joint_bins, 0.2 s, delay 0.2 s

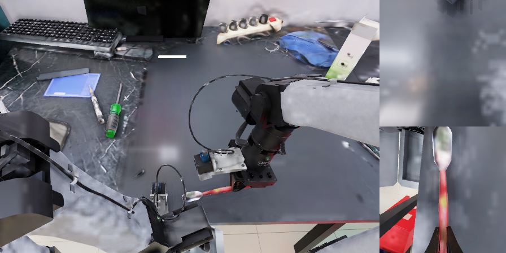R joints 20 85 49 -57 -16 -80, 192 -112 62, -13 25 -96, 98 17 -9, 10. L joints -71 94 24 -15 -19 -70, 119 56 -49, 35 2 -94, 0 -100 -3, 33. Camera -65 0 571, 64 -3 -77, -2 -100 2

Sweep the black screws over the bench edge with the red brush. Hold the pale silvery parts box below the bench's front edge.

128 149 153 125 129 111 13 129 126 125 130 128 129 0
